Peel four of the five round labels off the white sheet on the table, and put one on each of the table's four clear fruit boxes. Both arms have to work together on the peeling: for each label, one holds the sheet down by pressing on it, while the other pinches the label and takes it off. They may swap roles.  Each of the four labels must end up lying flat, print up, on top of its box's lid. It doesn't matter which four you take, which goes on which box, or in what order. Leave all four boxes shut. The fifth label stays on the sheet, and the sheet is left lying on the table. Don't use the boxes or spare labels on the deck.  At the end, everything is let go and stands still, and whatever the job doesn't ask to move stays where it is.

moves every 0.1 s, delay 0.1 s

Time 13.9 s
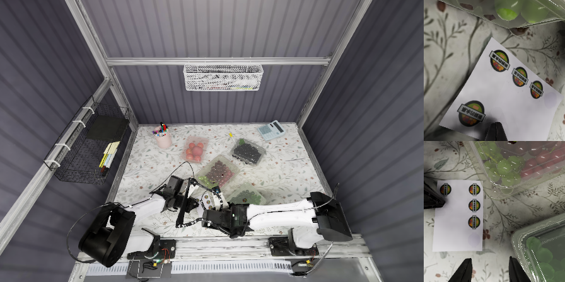C549 R503698318481579559594496535034 L480714328563576513570451449000

R469536522506500507500 L496505495497499503500
R478531523505499506500 L496505496497499503500
R485524523505499504500 L496505496498499503500
R487511515504498504500 L496505496498499503500
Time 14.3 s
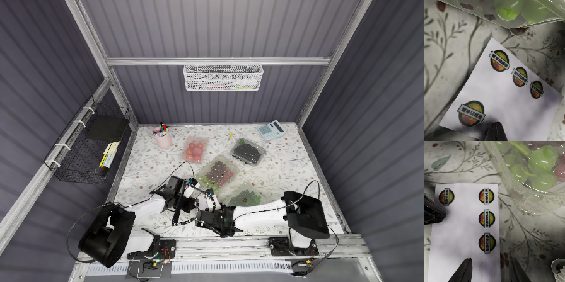C549 R497710323479577561594498534034 L480714328563576513570451449000

R489502507503498503500 L496505496498499503500
R492500503503498502500 L496505496497499503500
R496501501 L496505496497499503500
R498502501 L496505496497499503500
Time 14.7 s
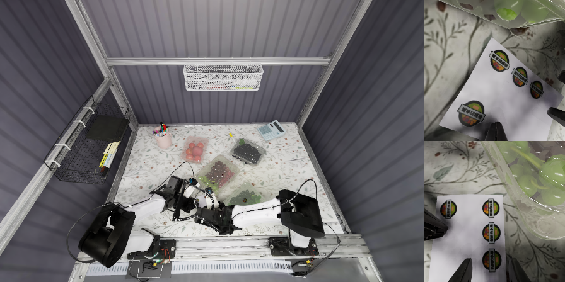C549 R494710325476575562594502535034 L480714328563576513570451449000

R499503501 L496505496498499503500
R500503501 L496505496498499503500
R501502500 L496505496497499503500
R501501500 L496505496497499503500
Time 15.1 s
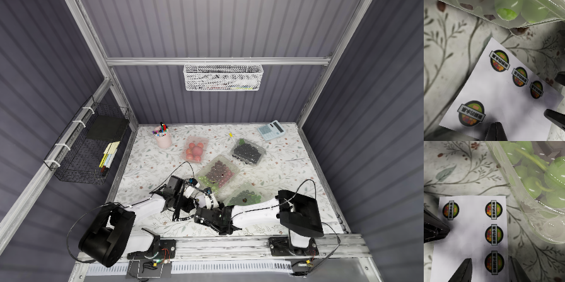C549 R494711325476574562593501536034 L480714328563576513570451449000

L496505496497499503500
L496505496498499503500
L496505496498499503500
L496505496498499503500
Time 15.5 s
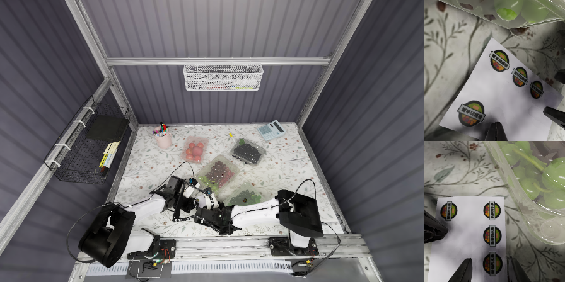C549 R494711325476574563594500535034 L480714328563576513570451449000

R501503500 L496505496497499503500
R501507501 L496505495497499503500
R501509501 L496505495497499503500
R500510500 L496505496497499503500
R499508500 L496505496498499503500
R499507500 L496505496498499503500
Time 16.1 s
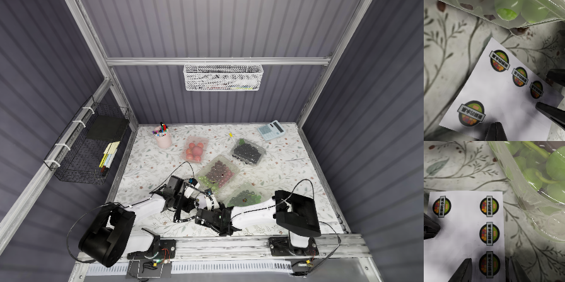C549 R495714325477574563594499535034 L480714328563576513570451449000

R499504500 L496505496498499503500
R499502500 L496505496497499503500
L496505495497499503500
L496505496497499503500
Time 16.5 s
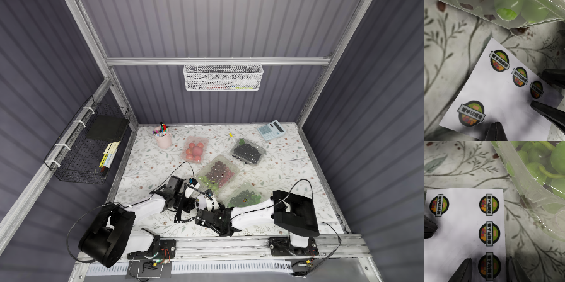C549 R495715325476574563594500535034 L480714328563576513570451449000

L496505496498499503500
L496505496498499503500
L496505496497499503500
L496505496497499503500
L496505496497499503500
L496505496498499503500
L496505496498499503500
L496505496498499503500
L496505495497499503500
R500501500499500500476 L496505495497499503500
R500501500499500500476 L496505495497499503500
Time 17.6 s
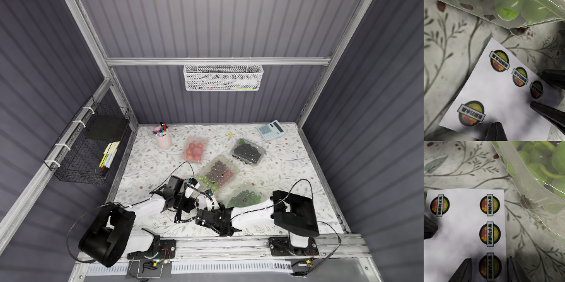C549 R495715325476574563594500535021 L480714328563576513570451449000

R500501500499500499488 L496505496497499503500
R500501500499500499493 L496505496498499503500
R500501500499500499493 L497504496498499503500
R500501500499500499493 L496504496498499503500
R500498500 L496504497498499502500
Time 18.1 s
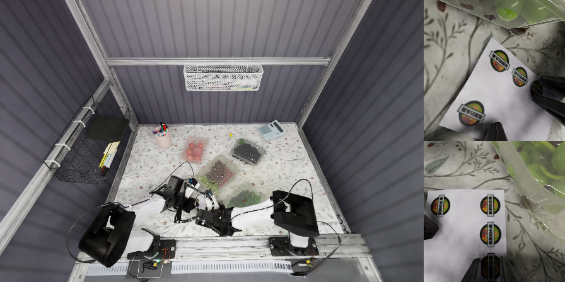C549 R495715325476574563594500535019 L480714328563576513570450449000

R500495500 L496504498498499502500
R501490498 L496504497498500502500
R502484496 L497504497498500503500
R504478491 L497504496498500502500
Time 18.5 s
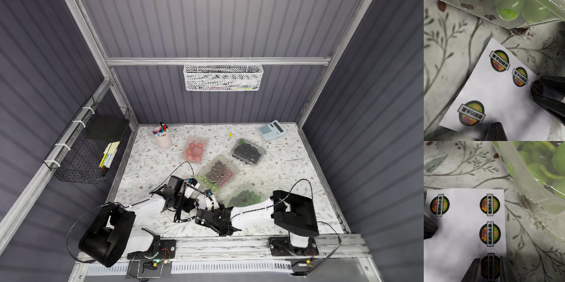C549 R495715325477575562593499536019 L480714328563576513570450449000

R504472486 L497504497498500502500
R502473490501501504490 L496504497498500502500
R497476492501501505490 L497504496498500502500
R495481497502501506490 L497504496498500503500
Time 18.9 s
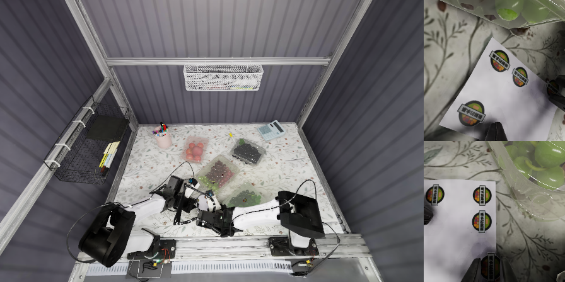C549 R498712323480576561593496536019 L480714328563576513570450449000

R494482499502501506490 L497504496498500502500
R492482499502501507490 L496504497498500502500
R492482499502501507490 L496504497498499502500
R493484499502501506490 L497504496498500502500
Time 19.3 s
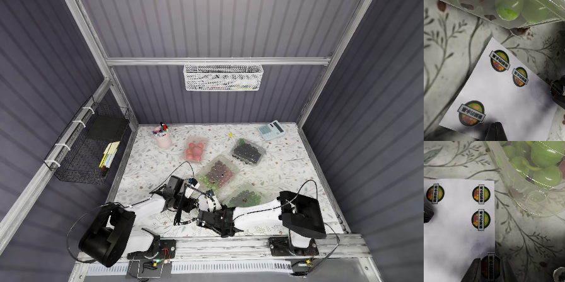C549 R498711322479576561593497536019 L480714328563576513570450449000

R494488500502501504490 L497504496498500502500
R497493501 L497504497498500502500
R499498501 L497504497498500502500
L497504496498500502500
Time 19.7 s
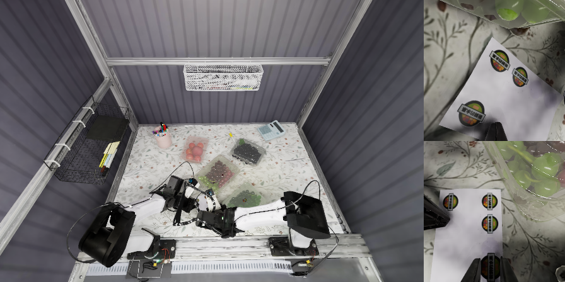C549 R496708322477574563594500535019 L480714328563576513570450449000

L497504496498500502500
L497504497498500502500
R502492498 L497504496498500502500
R504482496 L497504496498500502500
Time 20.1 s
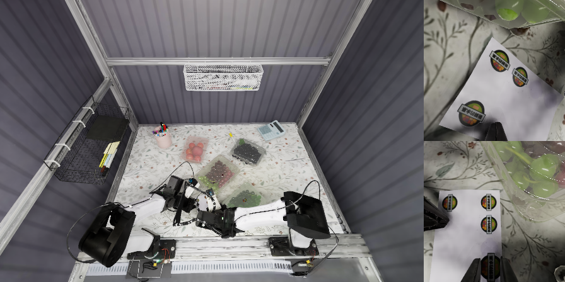C549 R497708322477574563594499535019 L480714328563576513570450449000

R508461500 L497504496498500502500
R512444506500502501490 L497504497498500502500
R516442523 L497504497498500502500
R519450537500503497490 L497504497
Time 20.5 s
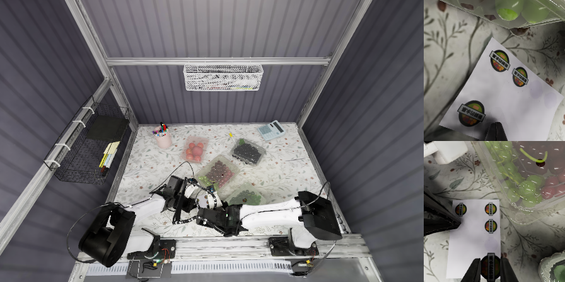C549 R497688325473571565594505533019 L480714328563576513570450449000

R521471557499503493490 L497504496498500502500
R518487566497501492490 L497504496498500502500
R511503571497499493490 L497504497498500502500
R504516573496497494490 L497504497498500502500
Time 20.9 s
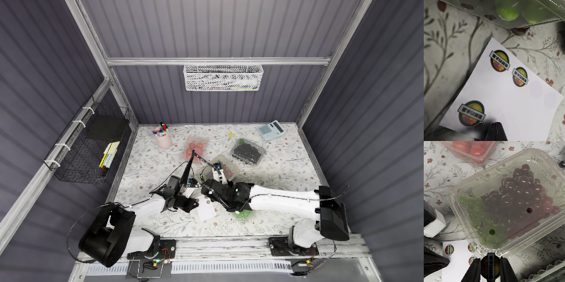C549 R504679345481571568597503524019 L480714328563576513570450449000

R496528561496495495490 L497504497498500502500
R491530550497494497490 L497504496498500502500
R488524529498493500490 L497504496498500502500
R486516516499493502490 L497504497498500502500
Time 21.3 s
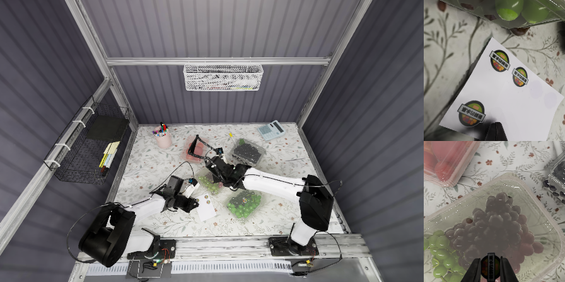C549 R507687363487575565598498522019 L480714328563576513570450449000

R486512507500494503490 L497504497498500502500
R489515504499495502490 L497504497498500502500
R492517503498496501490 L497504497498500502500
R495518501498496500490 L497504497498500502500
